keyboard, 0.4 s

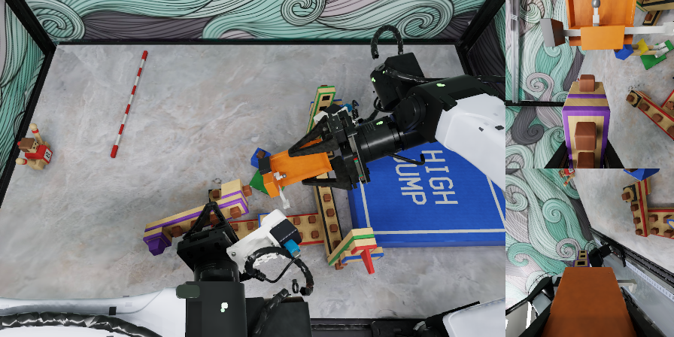R 77 489 254, -92 34 -19, 39 85 -36, 62. L -56 500 174, -9 39 92, 35 87 -34, 31. Camera 717, 0 89 45, 100 0 0

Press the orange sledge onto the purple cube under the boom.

R> x14 L> x13
